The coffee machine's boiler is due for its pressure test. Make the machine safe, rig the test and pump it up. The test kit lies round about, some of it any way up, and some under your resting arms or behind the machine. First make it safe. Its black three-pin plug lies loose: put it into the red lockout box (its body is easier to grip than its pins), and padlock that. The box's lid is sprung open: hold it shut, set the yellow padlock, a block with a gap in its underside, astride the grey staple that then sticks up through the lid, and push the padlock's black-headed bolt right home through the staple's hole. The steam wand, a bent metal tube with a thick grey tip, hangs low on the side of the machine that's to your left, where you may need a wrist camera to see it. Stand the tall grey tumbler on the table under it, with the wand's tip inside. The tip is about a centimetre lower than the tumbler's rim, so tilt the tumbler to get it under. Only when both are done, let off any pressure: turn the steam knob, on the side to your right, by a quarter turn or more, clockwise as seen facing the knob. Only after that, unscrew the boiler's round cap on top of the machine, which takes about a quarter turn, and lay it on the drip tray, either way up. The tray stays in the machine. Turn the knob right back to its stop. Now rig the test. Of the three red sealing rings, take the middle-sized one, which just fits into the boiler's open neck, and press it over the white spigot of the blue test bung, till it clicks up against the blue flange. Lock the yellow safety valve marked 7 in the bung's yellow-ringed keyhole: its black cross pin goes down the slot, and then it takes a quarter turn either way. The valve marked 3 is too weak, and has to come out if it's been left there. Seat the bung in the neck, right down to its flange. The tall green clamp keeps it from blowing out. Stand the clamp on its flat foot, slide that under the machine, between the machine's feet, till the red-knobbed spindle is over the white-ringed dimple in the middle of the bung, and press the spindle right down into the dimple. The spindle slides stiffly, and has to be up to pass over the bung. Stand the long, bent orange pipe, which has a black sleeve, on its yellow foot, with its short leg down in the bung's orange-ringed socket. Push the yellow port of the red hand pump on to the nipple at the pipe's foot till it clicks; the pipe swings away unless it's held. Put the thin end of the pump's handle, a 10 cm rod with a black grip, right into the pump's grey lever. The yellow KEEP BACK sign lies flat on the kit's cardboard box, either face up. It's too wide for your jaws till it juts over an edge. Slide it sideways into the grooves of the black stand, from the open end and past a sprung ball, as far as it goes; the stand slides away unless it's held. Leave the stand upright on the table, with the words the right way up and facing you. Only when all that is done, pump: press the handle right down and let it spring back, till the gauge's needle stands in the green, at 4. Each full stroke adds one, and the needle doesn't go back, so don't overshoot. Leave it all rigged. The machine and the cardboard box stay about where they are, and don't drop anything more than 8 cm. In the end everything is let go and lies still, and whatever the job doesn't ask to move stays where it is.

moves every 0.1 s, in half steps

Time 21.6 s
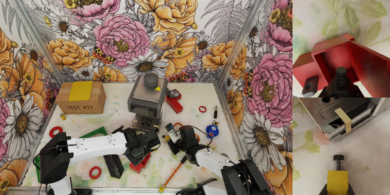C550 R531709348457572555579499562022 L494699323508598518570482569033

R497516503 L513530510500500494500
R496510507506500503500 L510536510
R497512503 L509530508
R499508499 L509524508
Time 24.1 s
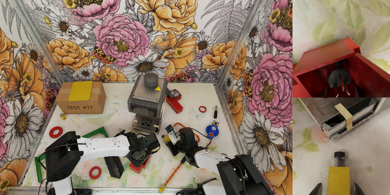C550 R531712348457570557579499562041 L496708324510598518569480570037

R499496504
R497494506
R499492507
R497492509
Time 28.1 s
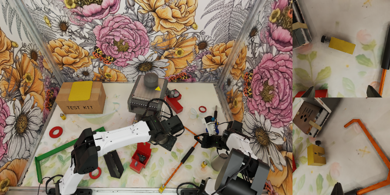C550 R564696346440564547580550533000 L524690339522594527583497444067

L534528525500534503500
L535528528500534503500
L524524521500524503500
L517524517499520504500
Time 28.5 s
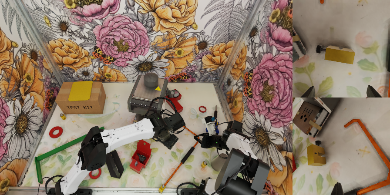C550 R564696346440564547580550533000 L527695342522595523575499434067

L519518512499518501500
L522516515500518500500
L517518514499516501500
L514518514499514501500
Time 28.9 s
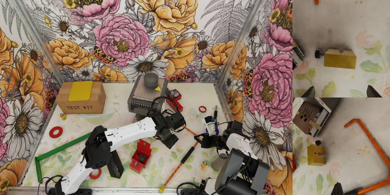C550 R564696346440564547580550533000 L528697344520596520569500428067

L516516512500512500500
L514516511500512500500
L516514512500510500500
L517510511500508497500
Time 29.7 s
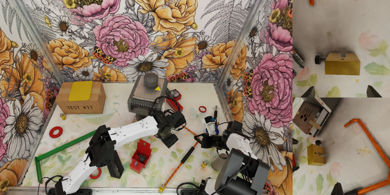C550 R564696346440564547580551533000 L528700346519597518565501424067

L514500503
L513500504
L513500504
L510500504
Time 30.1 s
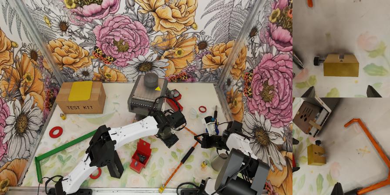C550 R564696346440564547580551533000 L529700346520596518564500424067

L509500503
L504498501
hold
hold
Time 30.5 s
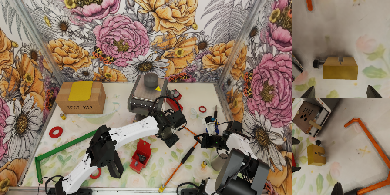C550 R564696346440564547580551533000 L530700346521596518564500424067

hold
L504518504
L507532507
L509540508
L507542507
L504536507499502501500
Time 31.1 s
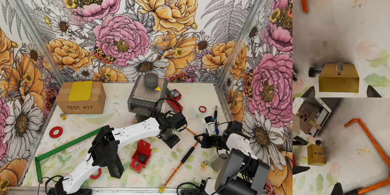C550 R564696346440564547580551533000 L532705347522596518564500423067

L503530506
L500528506
L499526507
L499524507
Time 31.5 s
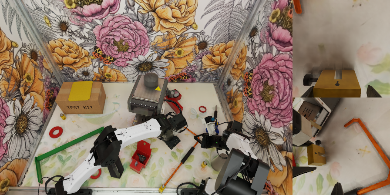C550 R564696346440564547580551533000 L533709348522596518564500423067

L497518506
L496518504
L496518504
L494516503
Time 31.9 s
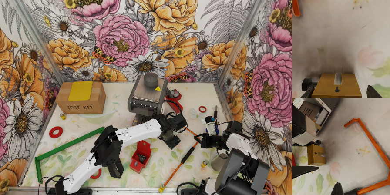C550 R564696346440564547580551533000 L534710348522596518563500423067

L493516502
L493512502497500503460
L493508502499500501460
L493508502500500503460
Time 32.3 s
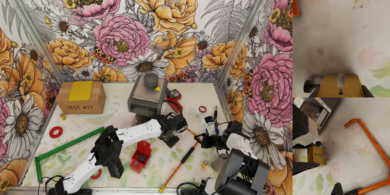C550 R564696346440564547580551533000 L534710349522596518563500423052

L492510500497500503460
L492510500497500503460
L492510500
L492508500
L494508500
L494508500
L493508499
L493508499
L494508500
L493508499
L494508500
L493508499
L493508499
L493508499
L493508499
L491480495500498503490
L491450489
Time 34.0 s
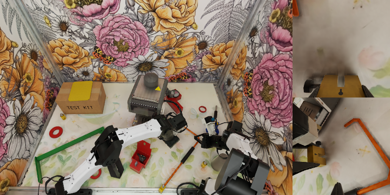C550 R564696346440564547580551533000 L534710348522596517563500422052

L491432486502498504490
L494420463506498506490
L500420439511496505490
L496430424514496508490
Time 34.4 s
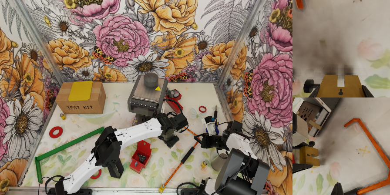C550 R564696346440564547580551533000 L532707345517597517564503423052

L498420407519498507490
L498408407521496504490
L496402418524492501490
L487402424523490500490
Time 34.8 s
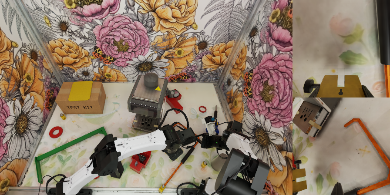C550 R564696346440564547580551533000 L533702330511597522562511422052

L477410423521488501490
L472418431520488502490
R470498499493502504500 L466418437517486500490
R441496496486504512500 L458420443517484497490
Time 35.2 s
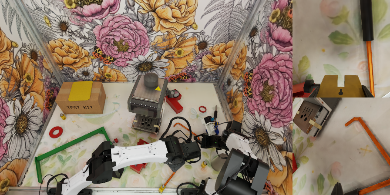C550 R561697345438565545579553532000 L530697318507596528564517425052

R424492496483504514500 L451422447514484497490
R421484502483508514500 L442420453513482493490
R424482507483512514500 L437422456511480488490
R429484510483512514500 L436428463510480487490
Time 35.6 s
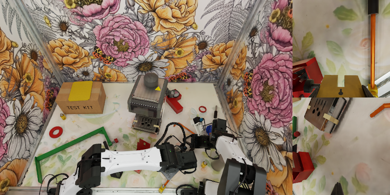C550 R547696342433565536574562525000 L521693310502596529568520430052

R429482510482514516500 L434430470507478481490
R428480511483516517500 L432434476502478477490
R429478510486514517500 L430440477502478477490
R429474510485516519500 L430440477499478475490
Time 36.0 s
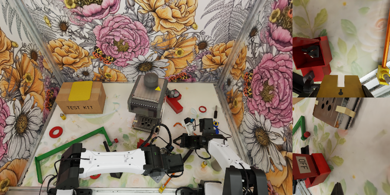C550 R534696340429564530569571514000 L508689307502596529576517437052

R428472511486516520500 L432444476497476472490
R427470510486514520500 L427450477495476473490
R425468509486514523500 L426450476494476475490
R428464511488516521500 L429452479494476475490
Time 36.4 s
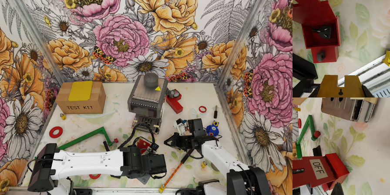C550 R522694338424561524563578502000 L495685303507596526583509445052

R432464510491516521500 L433458480494478477490
R448466514496514518500 L449464487497482480490
R455466518498514517500 L473470493498488484490
R459466519500512517500 L489476497500492489490
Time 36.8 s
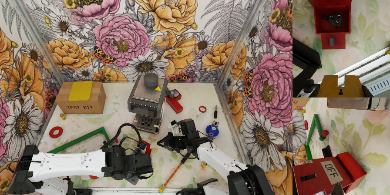C550 R514693336421557522557582492000 L487682301511597524587502451052

R459468516502508516500 L496478499503494491490
R466472515503508514500 L496478499503496491490
R469474515504506510500 L496478499504498493490
R473478513504506510500 L496478499504498493490
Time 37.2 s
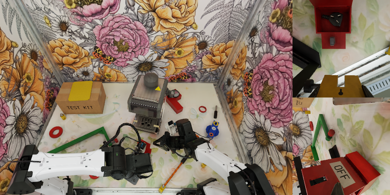C550 R510691336419555521553584487000 L487682301511597523588502452052

R475478515506504508500 L497480500504498493490
R476478516507504510500 L497484500503498494490
R476478513507504510500 L499492501
R479478513509504508500
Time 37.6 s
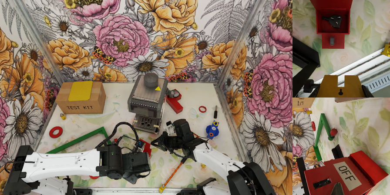C550 R507690335418553521551584483000 L487680301515596524588498453052

R485480513510502507500
R489480517511502505500
R492482517513502504500
R493482516513502504500
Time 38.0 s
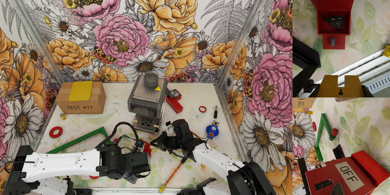C550 R506690335418553521550585482000 L487679301514596525589499454052

R492482514513500504500
R493482513513500504500
R495486509509500503500
R497490506506500503500
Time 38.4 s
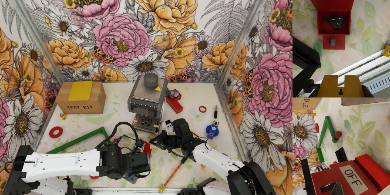C550 R505689337417551524549586486000 L487679302514596525589499454052

R497494503
R499496501
hold
hold
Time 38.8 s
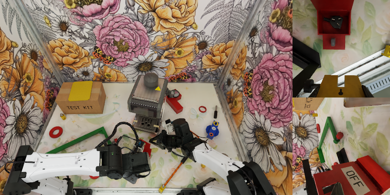C550 R505688338417550524548587487000 L487679302514596525589499454052

hold
R493496482499498499500
R487492465499496499500
R481490451499490499500
R482498444496488499500
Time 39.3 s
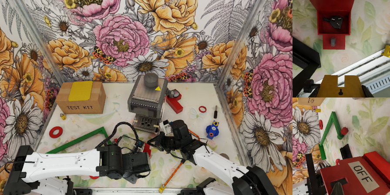C550 R502685333415548523548588492000 L487679302514596525589499454052

R480514442493484496500
R480526440490480496500
R483538442491478495500
R485546444491474495500
